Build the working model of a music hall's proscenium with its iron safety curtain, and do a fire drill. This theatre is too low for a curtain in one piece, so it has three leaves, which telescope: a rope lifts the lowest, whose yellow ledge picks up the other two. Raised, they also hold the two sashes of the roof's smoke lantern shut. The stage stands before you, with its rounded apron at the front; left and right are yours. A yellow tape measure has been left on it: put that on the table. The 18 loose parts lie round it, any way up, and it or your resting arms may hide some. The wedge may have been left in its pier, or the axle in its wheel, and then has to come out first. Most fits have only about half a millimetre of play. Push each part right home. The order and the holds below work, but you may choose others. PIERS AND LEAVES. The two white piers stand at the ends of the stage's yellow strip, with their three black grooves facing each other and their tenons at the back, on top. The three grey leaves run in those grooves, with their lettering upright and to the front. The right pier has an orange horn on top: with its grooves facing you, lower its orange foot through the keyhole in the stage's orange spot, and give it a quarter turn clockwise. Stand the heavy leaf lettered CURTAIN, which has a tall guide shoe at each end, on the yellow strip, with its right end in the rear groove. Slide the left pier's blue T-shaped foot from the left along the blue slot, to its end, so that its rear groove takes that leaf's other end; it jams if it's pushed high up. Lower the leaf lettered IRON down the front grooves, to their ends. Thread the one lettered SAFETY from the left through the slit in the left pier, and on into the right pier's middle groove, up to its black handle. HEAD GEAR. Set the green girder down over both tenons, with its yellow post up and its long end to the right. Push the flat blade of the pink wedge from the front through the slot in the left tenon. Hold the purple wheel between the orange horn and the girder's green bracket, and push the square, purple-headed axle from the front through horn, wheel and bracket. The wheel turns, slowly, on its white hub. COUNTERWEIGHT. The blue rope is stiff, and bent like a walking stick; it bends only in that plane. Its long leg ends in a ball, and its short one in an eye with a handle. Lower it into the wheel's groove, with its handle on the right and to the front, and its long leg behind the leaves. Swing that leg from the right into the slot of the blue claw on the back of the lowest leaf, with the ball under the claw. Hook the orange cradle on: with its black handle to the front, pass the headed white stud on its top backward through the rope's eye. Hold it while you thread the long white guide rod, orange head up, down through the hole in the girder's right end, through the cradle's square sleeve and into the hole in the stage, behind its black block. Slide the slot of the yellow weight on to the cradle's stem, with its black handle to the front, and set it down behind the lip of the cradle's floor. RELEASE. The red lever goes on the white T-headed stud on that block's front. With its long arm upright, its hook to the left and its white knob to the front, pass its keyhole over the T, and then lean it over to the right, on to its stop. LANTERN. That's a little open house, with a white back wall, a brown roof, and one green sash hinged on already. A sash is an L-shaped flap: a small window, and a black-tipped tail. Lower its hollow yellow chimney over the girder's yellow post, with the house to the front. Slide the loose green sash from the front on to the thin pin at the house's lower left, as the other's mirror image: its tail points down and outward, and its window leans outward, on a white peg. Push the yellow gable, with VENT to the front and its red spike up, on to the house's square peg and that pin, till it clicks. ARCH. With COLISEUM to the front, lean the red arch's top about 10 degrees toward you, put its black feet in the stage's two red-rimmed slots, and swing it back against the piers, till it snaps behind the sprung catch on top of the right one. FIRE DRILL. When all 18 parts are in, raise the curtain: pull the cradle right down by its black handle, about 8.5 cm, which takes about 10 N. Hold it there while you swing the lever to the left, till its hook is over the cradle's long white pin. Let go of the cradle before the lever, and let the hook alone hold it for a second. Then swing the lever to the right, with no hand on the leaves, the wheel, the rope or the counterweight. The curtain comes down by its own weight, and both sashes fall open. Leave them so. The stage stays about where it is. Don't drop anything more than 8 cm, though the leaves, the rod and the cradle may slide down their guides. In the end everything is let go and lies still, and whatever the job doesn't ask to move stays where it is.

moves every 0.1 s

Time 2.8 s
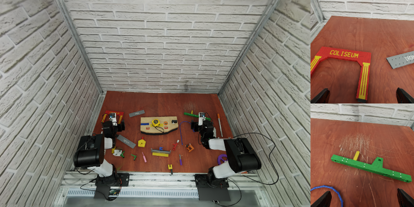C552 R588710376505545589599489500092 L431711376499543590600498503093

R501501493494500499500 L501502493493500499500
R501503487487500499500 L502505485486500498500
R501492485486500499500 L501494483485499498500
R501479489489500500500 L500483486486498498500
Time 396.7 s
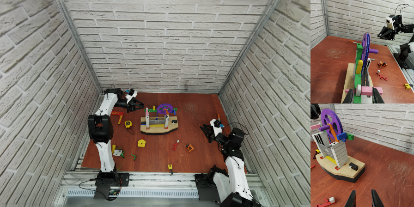C552 R578677345438523575578501563022 L484662375598517496500482402025

L540485471536518492500
L539490468534520501500
L536497469531521508500
L531505469528520516500
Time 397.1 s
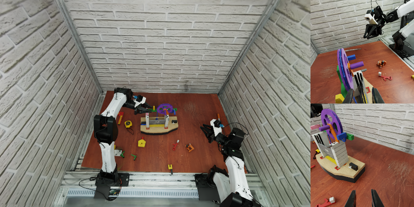C552 R578677345438523575578501563022 L499659364596520479475518405025

L528509470527520521500
L526513472528520524500
L525514475532521525500
L526517480535520526500
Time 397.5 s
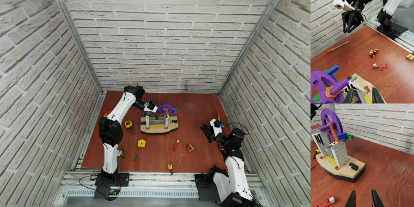C552 R578677345438523575578501563022 L511662354582546467449534421025

L528521485537519526500
L534525489536516525500
L539527493536514523500
L546531494530508520500
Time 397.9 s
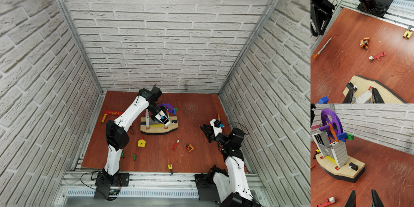C552 R578677345438523575578501563022 L525670345562572470426542448025

L552534495524503517500
L554542494512497512500
L554551493502493509500
L551561494493490508500
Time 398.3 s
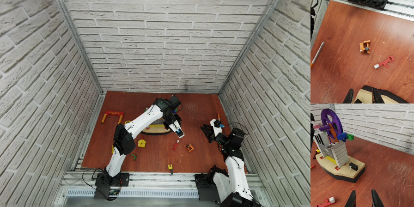C552 R578677345438523575578501563022 L542679336552582476419539457025

L546567493488488508500
L538562495489489507500
L531556494490491505500
L522545495493494504500
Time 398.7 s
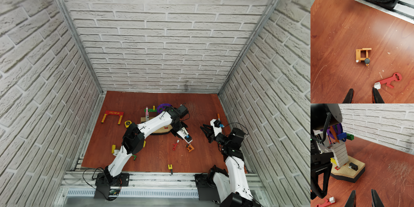C552 R578677345438523575578501563022 L552697333548583471420528447025

L516540493495497504500
L511534492497499503500
L508531492497500503500
L505525495498500503500
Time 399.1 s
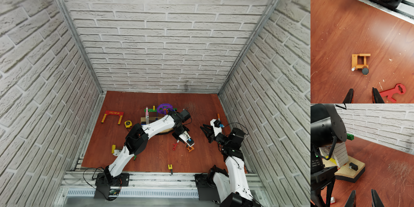C552 R578677345438523575578501563022 L555704330547583469420525446025

L504519499
L502516500
L501514501
L501514501
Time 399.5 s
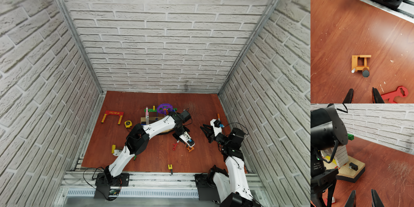C552 R578677345438523575578501563022 L556705330546583468420524446025

L500513500
L500510500
L500504500
hold
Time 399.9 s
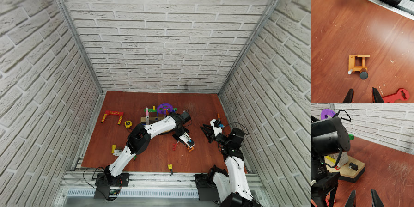C552 R578677345438523575578501563022 L556708330545583468420522445025

hold
hold
L504506497
L507511495
L507513495
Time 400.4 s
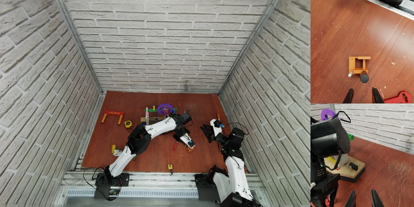C552 R578677345438523575578501563022 L557709328545583468419523445025

L507515495
L506514498
L505511499
L505510499
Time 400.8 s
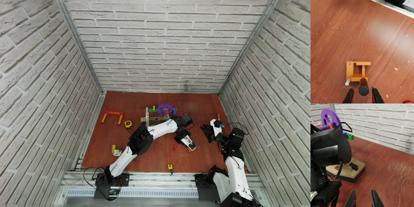C552 R578677345438523575578501563022 L559713327545583468419522445026

L504509499
L504510498
L503509499
L502508499
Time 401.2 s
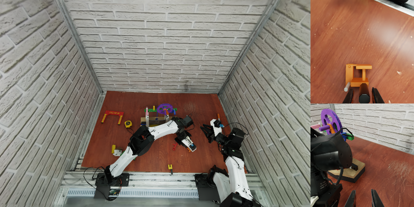C552 R578677345438523575578501563022 L561715326545583468419523445026

L502507499
L501505500
L501504500
L500504500
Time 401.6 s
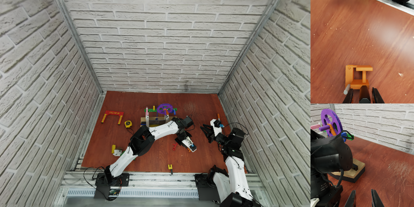C552 R578677345438523575578501563022 L561716326545583468420523445026

L500503501
L500503501
L500503500
L500502500
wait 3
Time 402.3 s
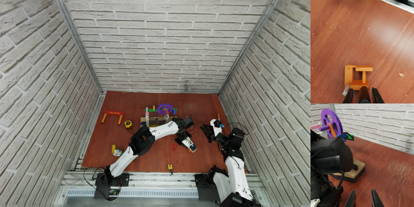C552 R578677345438523575578501563022 L561717326545583468420522445026

L500500500500500500474
L499500500500500500474
L499500500500500500488
L499500500500500500488
L500500500500500500488
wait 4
R497512489489498504500 L496492499499500501490
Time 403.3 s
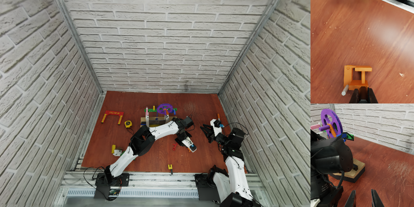C552 R578677345438523575578502563022 L561717326545583468420523445013

R494523477477496507500 L492483498498499503490
R493522471471496510512 L500470502499499497490
R492516469470496512512 L509456507501499490490
R492510470470497514507 L516437515505499477490
